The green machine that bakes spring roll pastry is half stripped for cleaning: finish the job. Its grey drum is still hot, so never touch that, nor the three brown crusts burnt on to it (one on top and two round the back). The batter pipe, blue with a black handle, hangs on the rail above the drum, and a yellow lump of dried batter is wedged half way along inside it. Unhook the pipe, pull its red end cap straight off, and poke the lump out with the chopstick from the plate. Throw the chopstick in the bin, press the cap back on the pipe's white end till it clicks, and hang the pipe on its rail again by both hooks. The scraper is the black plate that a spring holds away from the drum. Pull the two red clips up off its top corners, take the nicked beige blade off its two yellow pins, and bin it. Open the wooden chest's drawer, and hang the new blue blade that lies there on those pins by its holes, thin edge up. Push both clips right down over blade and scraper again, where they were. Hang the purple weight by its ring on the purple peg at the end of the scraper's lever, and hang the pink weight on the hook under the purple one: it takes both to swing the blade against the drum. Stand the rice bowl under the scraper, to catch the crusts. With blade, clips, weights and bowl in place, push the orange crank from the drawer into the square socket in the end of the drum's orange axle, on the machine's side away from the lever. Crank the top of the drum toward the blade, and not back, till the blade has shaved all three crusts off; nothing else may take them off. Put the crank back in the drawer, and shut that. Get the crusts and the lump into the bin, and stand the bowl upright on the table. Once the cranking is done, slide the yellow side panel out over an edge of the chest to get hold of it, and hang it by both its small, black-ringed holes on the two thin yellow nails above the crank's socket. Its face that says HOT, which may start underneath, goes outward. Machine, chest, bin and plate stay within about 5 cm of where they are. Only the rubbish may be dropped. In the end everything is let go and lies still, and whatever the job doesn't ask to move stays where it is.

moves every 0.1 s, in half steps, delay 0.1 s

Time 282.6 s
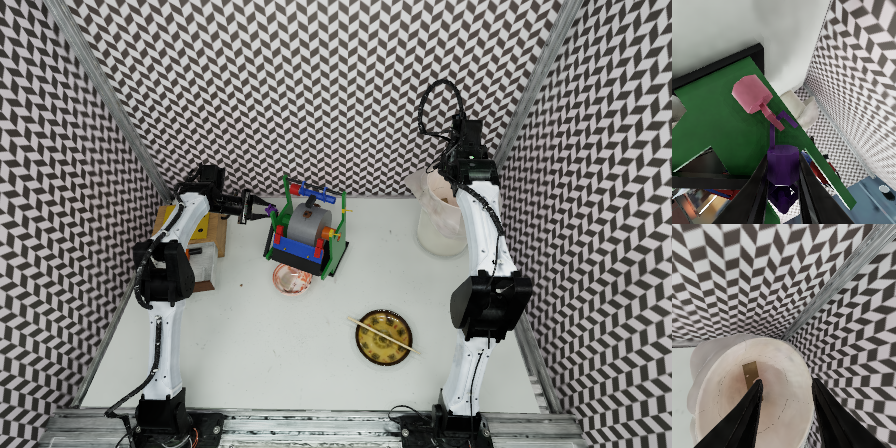C551 R580638411546551573587456476050 L448684410591540515513441580028

L498516504
L498510499
L496510498
L496508498
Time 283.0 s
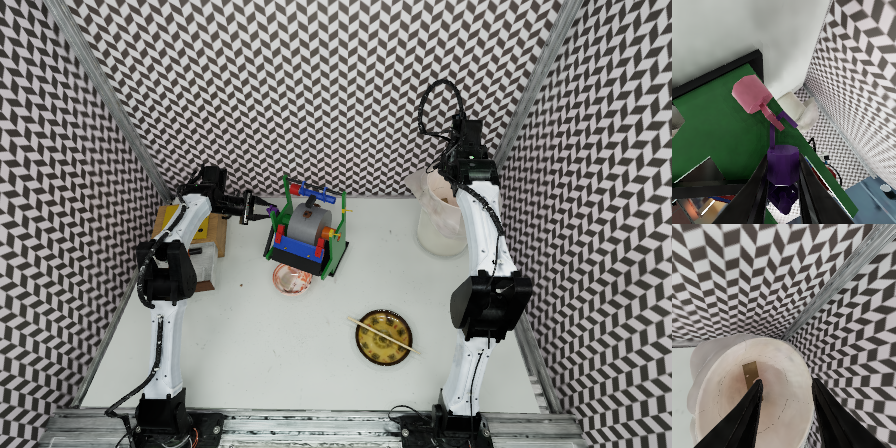C551 R580638411546551573587456476050 L448686411591539515513440579028

L496508498
L497508496
L499506497
L499504497
L500504496
L500504496
L499504497
L499504497
L499502497498500499519
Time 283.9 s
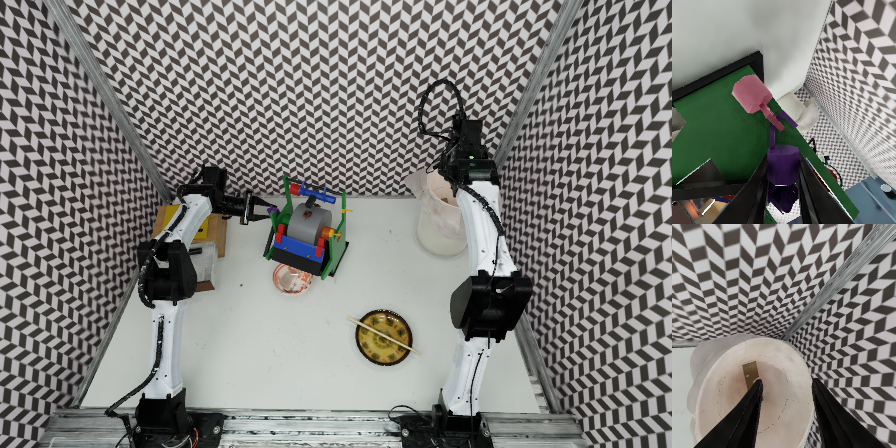C551 R580638411546551573587456476050 L448686411591539515513440579028

L501502498500500500519
L501502498500500500518
hold
hold
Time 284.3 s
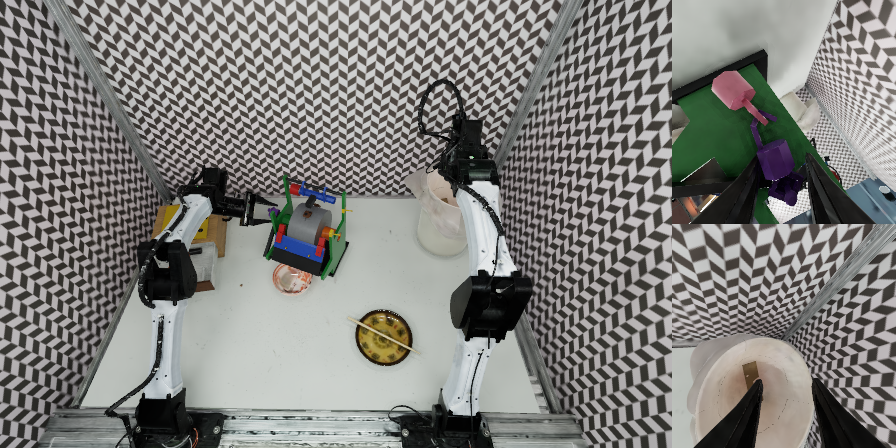C551 R580638411546551573587456476050 L448687410591540514513441580046

L498498504
L498496504
L498494504
L501494503
